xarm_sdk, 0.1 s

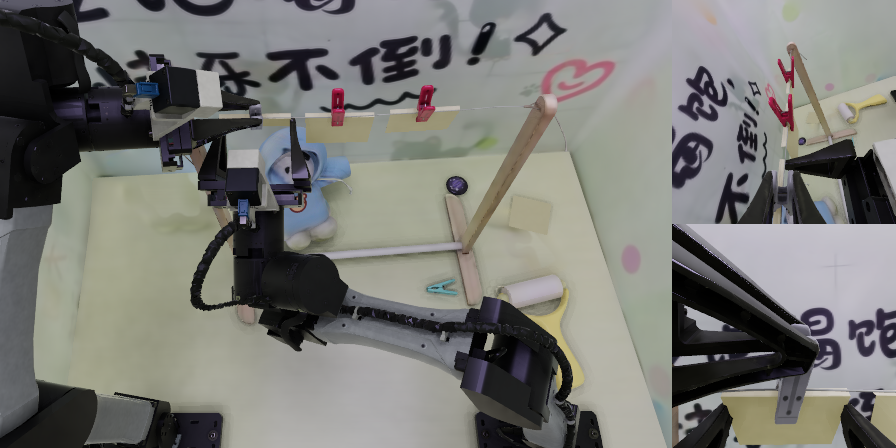R 310 109 424, 91 1 41, 2 -100 -2, 77. L 292 109 477, 25 -93 -26, -88 -10 -46, 15. Camera -11 21 872, 41 0 -91, 0 -100 0
right.set_servo_cartesian([310.4, 109.1, 424.4, -2.9, -66.0, -176.1])
right.set_gripper_position(700)
left.set_servo_cartesian([291.7, 109.3, 477.1, -120.2, -58.2, -138.9])
left.set_gripper_position(136)

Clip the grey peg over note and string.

right.set_servo_cartesian([309.4, 107.1, 426.6, -4.1, -66.0, -174.8])
right.set_gripper_position(652)
left.set_servo_cartesian([291.8, 109.3, 477.1, -120.2, -58.2, -138.9])
left.set_gripper_position(437)
